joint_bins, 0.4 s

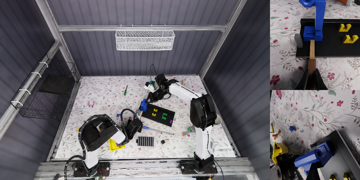R joints 22 119 96 -49 -36 -1, 393 -34 107, 1 64 -77, 49 -68 -55, 0. L joints -52 106 30 43 -24 -15, 300 27 19, 79 -35 -51, -41 -91 0, 14. Camera -123 62 872, 63 -1 -78, -2 -100 0

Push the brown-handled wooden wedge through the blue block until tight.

128 128 128 128 128 128 0 130 123 128 123 128 128 2
